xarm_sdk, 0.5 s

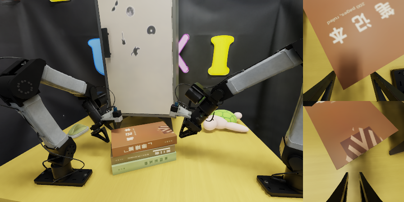R 167 -60 105, 11 60 -79, 98 -18 0, 26. L 173 270 91, -4 -50 -86, -99 12 -3, 78. Camera -411 -2 414, 96 12 -26, 11 -99 -5
right.set_servo_cartesian([167.1, -60.1, 104.6, 179.7, -37.5, 79.7])
right.set_gripper_position(243)
left.set_servo_cartesian([172.9, 269.5, 91.5, -178.2, -30.4, -98.0])
left.set_gripper_position(722)

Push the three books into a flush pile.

right.set_servo_cartesian([195.6, -39.8, 103.5, 180.2, -38.4, 95.2])
right.set_gripper_position(76)
left.set_servo_cartesian([165.3, 267.2, 71.8, -179.0, -30.5, -98.1])
left.set_gripper_position(733)
